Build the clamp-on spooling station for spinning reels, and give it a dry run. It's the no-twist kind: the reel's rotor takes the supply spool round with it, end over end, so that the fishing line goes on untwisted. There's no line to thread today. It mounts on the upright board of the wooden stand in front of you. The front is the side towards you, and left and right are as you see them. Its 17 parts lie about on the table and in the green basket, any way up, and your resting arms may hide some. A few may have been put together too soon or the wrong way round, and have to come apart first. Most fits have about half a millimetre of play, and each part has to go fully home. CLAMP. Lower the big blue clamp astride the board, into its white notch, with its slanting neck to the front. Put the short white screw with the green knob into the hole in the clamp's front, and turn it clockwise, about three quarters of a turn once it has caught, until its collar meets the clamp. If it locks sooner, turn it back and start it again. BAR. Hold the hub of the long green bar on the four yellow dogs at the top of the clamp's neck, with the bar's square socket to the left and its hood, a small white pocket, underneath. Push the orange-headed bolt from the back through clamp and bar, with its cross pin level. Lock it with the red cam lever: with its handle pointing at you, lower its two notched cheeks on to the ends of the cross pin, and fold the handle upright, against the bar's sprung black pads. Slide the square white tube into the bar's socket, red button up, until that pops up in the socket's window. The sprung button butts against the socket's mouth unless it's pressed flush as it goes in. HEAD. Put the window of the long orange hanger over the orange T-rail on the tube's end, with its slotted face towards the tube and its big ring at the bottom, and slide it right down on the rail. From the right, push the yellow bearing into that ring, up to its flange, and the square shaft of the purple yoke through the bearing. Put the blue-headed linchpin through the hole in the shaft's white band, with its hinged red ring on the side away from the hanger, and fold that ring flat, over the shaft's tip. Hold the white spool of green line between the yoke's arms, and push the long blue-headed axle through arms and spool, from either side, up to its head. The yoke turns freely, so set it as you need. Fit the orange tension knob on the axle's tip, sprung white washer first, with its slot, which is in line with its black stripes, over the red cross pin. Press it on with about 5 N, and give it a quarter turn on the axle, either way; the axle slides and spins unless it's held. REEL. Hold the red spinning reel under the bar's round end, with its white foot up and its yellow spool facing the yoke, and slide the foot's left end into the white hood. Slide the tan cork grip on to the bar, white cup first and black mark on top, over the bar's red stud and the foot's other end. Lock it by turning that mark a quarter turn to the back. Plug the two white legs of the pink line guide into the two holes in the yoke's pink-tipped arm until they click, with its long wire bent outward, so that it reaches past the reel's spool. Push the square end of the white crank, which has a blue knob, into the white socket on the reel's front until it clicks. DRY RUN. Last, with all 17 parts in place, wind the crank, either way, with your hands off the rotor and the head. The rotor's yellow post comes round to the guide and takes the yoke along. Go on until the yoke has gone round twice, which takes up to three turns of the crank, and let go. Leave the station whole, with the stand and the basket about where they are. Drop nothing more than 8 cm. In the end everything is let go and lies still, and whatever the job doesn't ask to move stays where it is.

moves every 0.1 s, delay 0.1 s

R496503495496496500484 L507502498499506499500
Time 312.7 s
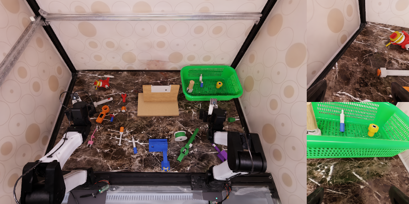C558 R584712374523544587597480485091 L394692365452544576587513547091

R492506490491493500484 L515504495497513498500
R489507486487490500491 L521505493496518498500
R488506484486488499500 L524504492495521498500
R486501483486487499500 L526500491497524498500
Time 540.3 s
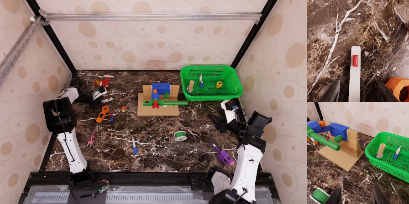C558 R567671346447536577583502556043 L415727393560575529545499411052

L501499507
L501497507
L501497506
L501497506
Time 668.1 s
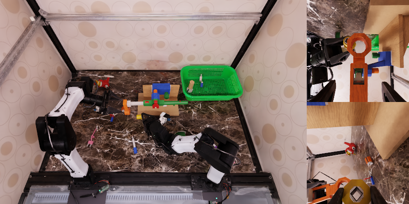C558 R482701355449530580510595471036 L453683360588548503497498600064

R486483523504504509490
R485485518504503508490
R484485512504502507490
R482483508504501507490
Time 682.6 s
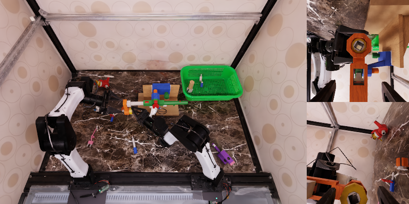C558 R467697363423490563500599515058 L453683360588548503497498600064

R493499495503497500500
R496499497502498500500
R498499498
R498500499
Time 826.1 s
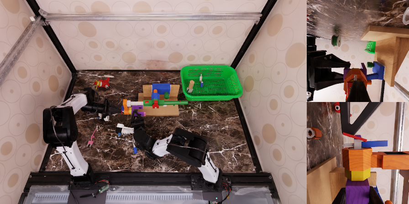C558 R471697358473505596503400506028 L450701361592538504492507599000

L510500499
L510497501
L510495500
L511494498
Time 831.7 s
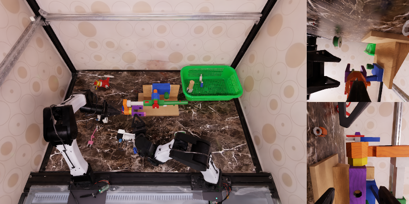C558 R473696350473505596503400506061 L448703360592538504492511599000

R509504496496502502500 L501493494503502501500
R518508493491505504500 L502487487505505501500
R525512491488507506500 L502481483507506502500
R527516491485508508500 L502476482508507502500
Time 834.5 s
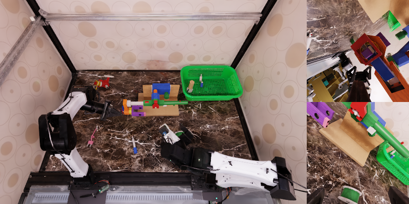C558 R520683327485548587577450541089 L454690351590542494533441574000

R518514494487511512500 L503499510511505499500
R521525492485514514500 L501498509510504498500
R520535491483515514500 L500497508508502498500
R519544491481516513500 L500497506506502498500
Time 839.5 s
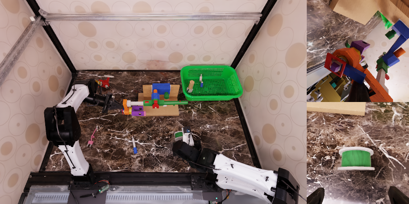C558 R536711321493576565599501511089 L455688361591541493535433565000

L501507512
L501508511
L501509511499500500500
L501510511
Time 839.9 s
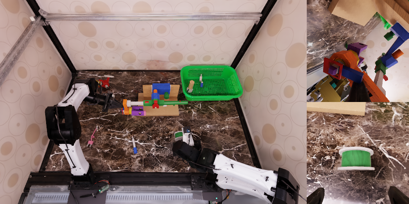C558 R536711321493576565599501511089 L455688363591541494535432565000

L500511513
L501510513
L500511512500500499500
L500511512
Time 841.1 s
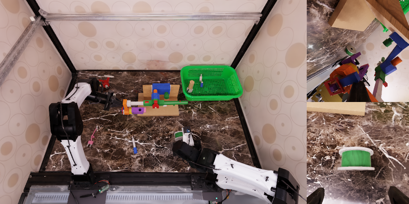C558 R536711321493576565599501511089 L455693368591541495535431564000

L500516506
L500519504
L500519503497500500500
L500520502496500500500
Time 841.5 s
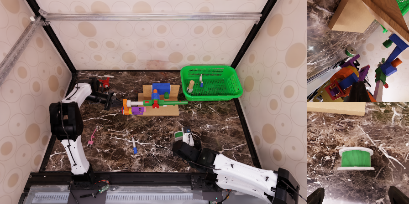C558 R536711321493576565599501510089 L455694369591541495535430562000

L500520501496500500500
L499521500496500500500
L500522500496500500500
L500522500496500500500
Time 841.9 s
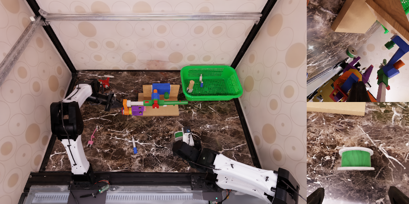C558 R536711321493576565599501510089 L455696368591541495535431563000

L500522500497500500500
L500521500
L500521499
L501520498
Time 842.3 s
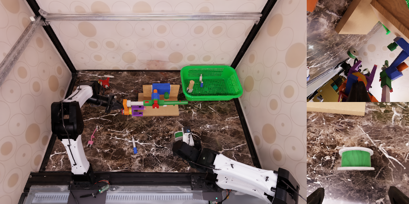C558 R536711321493576565599501510089 L455699368591541495535431563000

L501519498
L500516497
L500515496
L500514494
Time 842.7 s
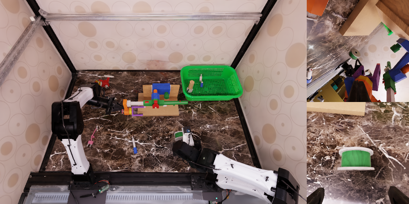C558 R536711321493576565599501510089 L455702366591541495535431564000

L500510496
L500508497
L499506497
L499506497
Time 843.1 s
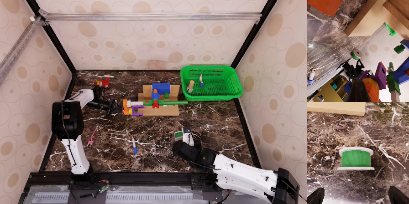C558 R536711321493576565599501510089 L455705364591540494535432565000

L499503499
hold
hold
hold
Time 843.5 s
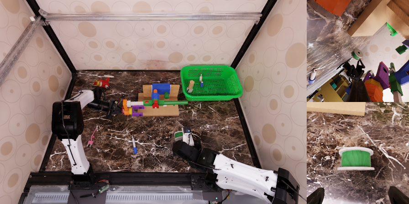C558 R536711321493576565599501510089 L455706364591540493534433566000

L495498501500501501500
L490496502499501501500
L487494502
L487498503
L488503502497500502500
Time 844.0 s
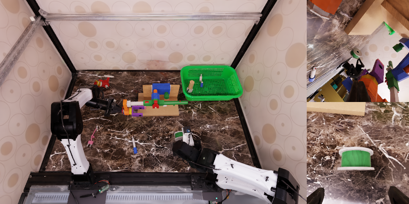C558 R536711321493576565599501510089 L453703365591540494534431564000

L490506502496500502500
L491508503496500502500
L491508503497501501500
L491508503
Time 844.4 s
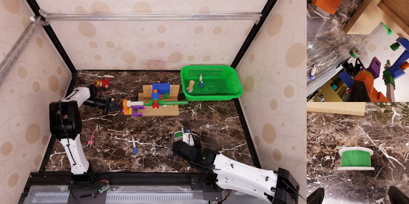C558 R536711321493576565599501510089 L451701366591540495534431564000

L493508502
L494509501497501501500
L496509500497501501500
L496510500497501501500
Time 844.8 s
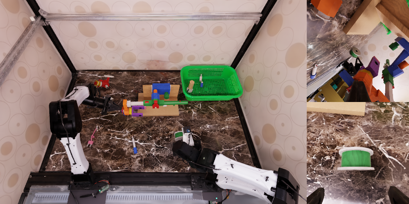C558 R536711321493576565599501510089 L450701366592540495534431564000

L496509501497500501500
L496509501497500501500
L497508500497500501500
L498505500
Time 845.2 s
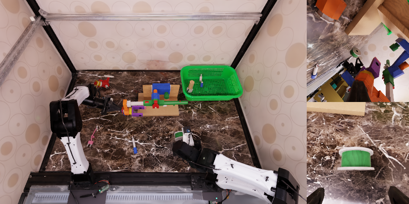C558 R536711321493576565599501510089 L449702366592540494534432565000

L500502500
hold
hold
hold
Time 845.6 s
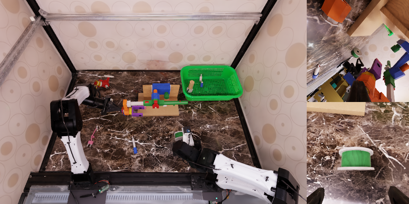C558 R536711321493576565599501510089 L449703366591540493534433566000

R492504508496497502500
R483507515492494503500
R483509523491495503500
R482507523492495503500
R482500519496495505500
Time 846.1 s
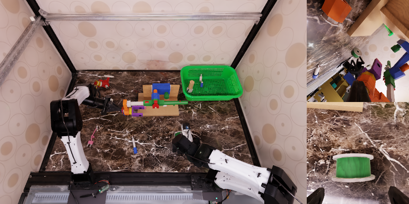C558 R537716326496581559600499508089 L449703366591540493534433566000

R485499512498495505500
R488502506499495503500
R493505502498496501500
R495506501498496501500
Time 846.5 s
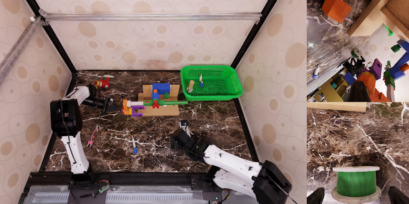C558 R535717329494582557600501509089 L449703366591540493534433566000

R497507499498497501500
R499509499497497500500
R500511499497498500500
R500512499497498500500
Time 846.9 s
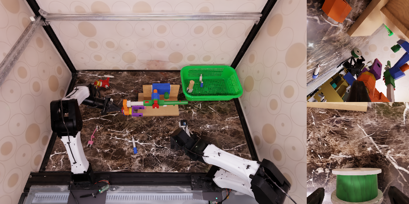C558 R535719330495583556600500508089 L449703366591540493534433566000

R499510499497498500500
R497507499498497501500
R496504499498497501500
R497503498498497501500
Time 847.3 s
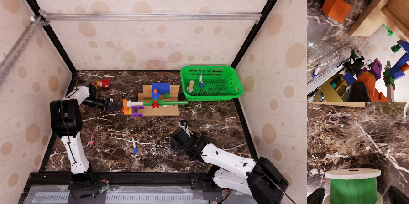C558 R536721330496583556600500508089 L449703366591540493534433566000

R497503497498497501500
R497503497498497501500
R498503498498498500500
R499502498
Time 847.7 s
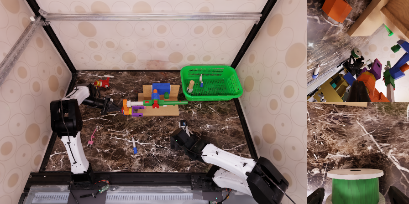C558 R535721330494583555600501509089 L449703366591540493534433566000

hold
hold
hold
R500500500500500500460
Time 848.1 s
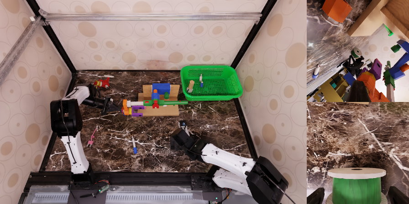C558 R535722330494584554599501510089 L449703366591540493534433566000

R500500500500500500460
R500500500500500500460
R501500500500500500460
R501500500500500500460
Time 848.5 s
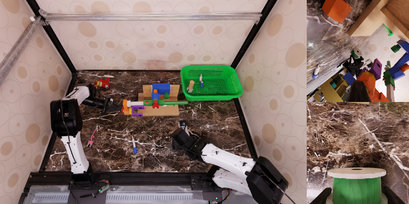C558 R535722330494584554599501510070 L449703366591540493534433566000

R501500500500500500460
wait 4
R500496499 L489495490497498506540
R500492497499500499490 L478491480494497511540
R499490497 L474488476493496514537
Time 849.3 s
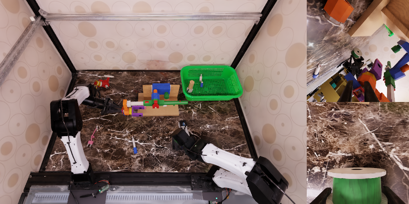C558 R535722330494584554599501510070 L448704365591542493535435567027

R497488497 L468477477496495516513
R495486499 L467473478498495517507
R493485500 L469476479498495515500
R492483500502500503490 L471478483501495515500
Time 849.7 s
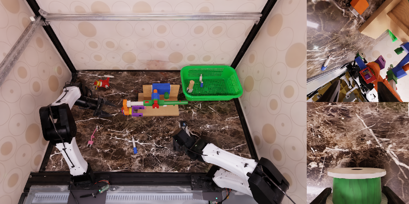C558 R536721328496586551599498511070 L439697361584554498540441570052

R493483500502500503490 L474481486502496514500
R487480500501500506490 L475480489504496515500
R481479500500500510490 L474478491506496515500
R476477504500501514490 L481481491508497515500
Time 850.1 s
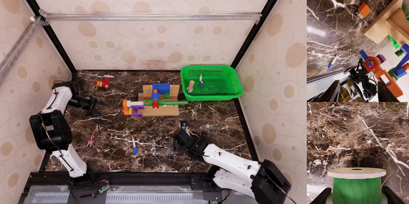C558 R535719327494586551599500512070 L431692358577564504544443570052

R475477507501502517490 L488483491510498515500
R474476510501503518490 L494486490511499515500
R472475513502503520490 L496491490511499515500
R471482516500505523490 L505496483513500517500
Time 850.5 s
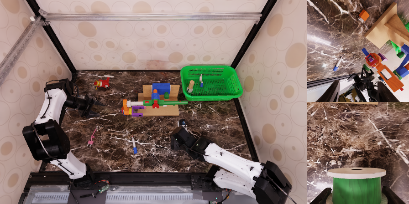C558 R530716327485586549599510511070 L428686355568572512549443566052

R470490516499505525490 L513500475515501519500
R474493513499504521490 L510500481512500515500
R475497511498503520490 L511500485513500515500
R477498510497503520490 L513505488513500515500
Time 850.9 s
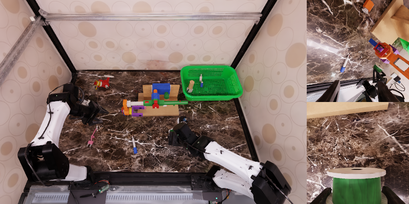C558 R525714331473583548596528506070 L433686346558579517559444558052

R479497510498503518490 L515508486511501514500
R478495511498502519490 L517504484513501515500
R477492512498502521490 L516503486515500517500
R480492512499502519490 L513504488514499515500
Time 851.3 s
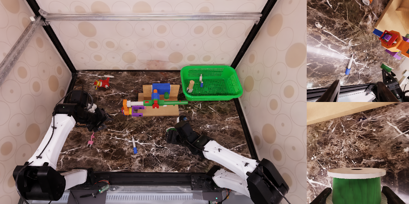C558 R522716333463581546591541501070 L441688337549584521569447550052

R480491511499501519490 L514503489514499515500
R479490511500500520490 L515504491515498515500
R482490511500500518490 L515504492514498514500
R482488511500500519490 L517505492515497514500
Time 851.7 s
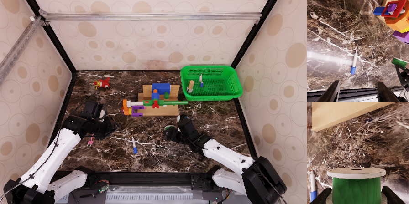C558 R519716335453576545584554497070 L450691328540588525580453538052

R481486512500500520490 L517506495517496515500
R483487510501499517490 L512504500514495511500
R484486510501499517490 L509505502517492510500
R484483510501498519490 L509506504520489511500
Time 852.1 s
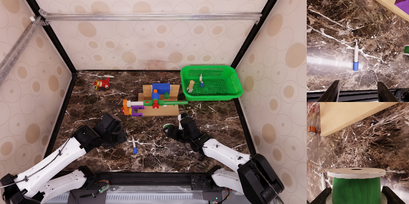C558 R517715338443569544575566494070 L457695321528590532588462530052

R485481513502499521490 L514510494522492512500
R485479514502499522490 L513510494524490510500
R484476515504498522490 L508515496525487511500
R483472517506498522490 L506518496525486512500
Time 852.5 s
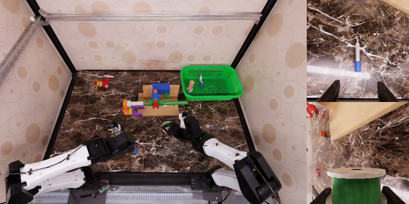C558 R516714341435562545565575491070 L463701313518589543593471522052

R482470518508499522490 L506517498525486513500
R481469519509499522490 L507515498525487512500
R478469517509499522490 L510514497524489512500
R475468516510499522490 L514514495522493512500
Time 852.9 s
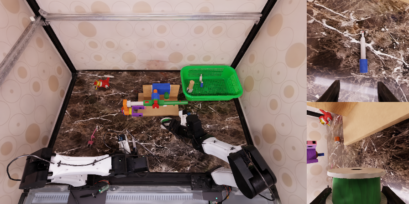C558 R513710345427549547552585492070 L467711307499582557596486523052

R475468515510500521490 L517513496521494512500
R476468514511501520490 L515514498519495512500
R479470510510500516490 L509505502516496507500
R480470509510501516490 L502495506512498503500
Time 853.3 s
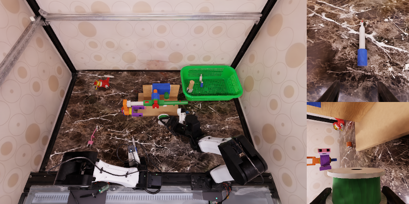C558 R508707349422536551539592495070 L472721302483572567597498526052

R480470509510502516490 L499487508509499500500
R478471507509501518490 L499486508508500500500
R479471505509501518490 L500488507507501501500
R484471504508501516490 L500488507507501501500
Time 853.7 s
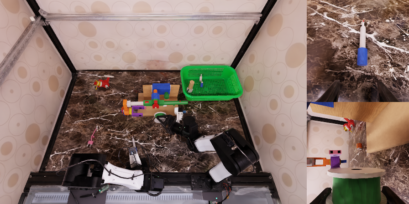C558 R503704351419525553528596498070 L472721303481569570596498528052

R486473502507501514490 L500490506505502501500
R487478500506500512490 L500493504504502501500
R486484499505500511490 L500496502
R488487499504500509490 L500498501
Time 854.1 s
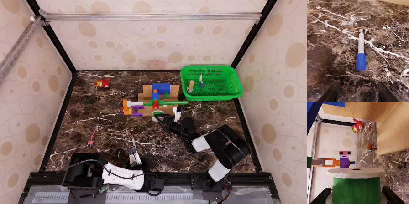C558 R500701351417516554519598500070 L472719304481565573596497527052

R489486498504499509490
R489485498505499510490
R488487497504498510490
R489488497504498508490
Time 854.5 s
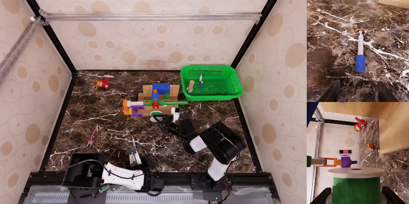C558 R498702351416512554514599500070 L472719304481564574596497527052

R492484498505499507490
R494482499505499507490
R494485499505500506490
R495487499504499505490
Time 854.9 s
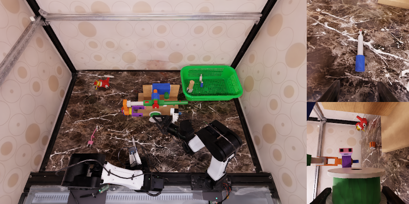C558 R497701350416509553511599501070 L472718304481564574596497527052

R495489499504499504490
R496490500503499503490
R496492500502500503490
R497495501
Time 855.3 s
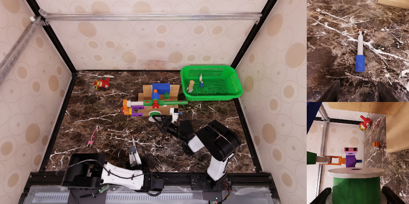C558 R496700350415506553509600503070 L472718304481564574596497527052

R498497501
R500498502
R500498502
hold
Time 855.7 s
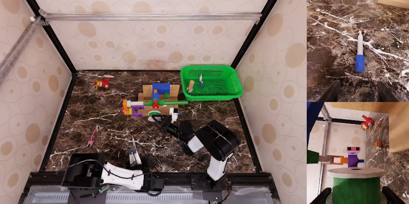C558 R495699350415504553507600503070 L472719304482564574596497527052

hold
hold
hold
L500508506
L501514512499501499500
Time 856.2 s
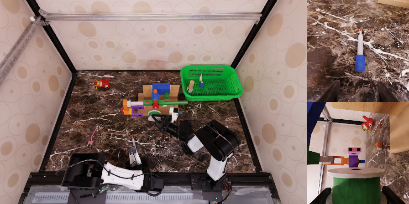C558 R495698350415504553507600504070 L472719304482565574596497526052

L502514513
L501513515
L502510514
L500509513
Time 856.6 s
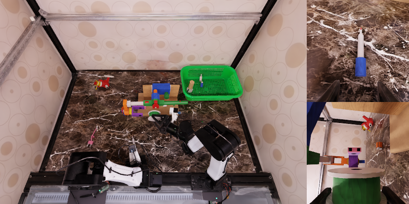C558 R495698350415504553507600504070 L471723307482566573597497526052

L500506512501500500500
L500504511
L499503511
L498503510502499501500
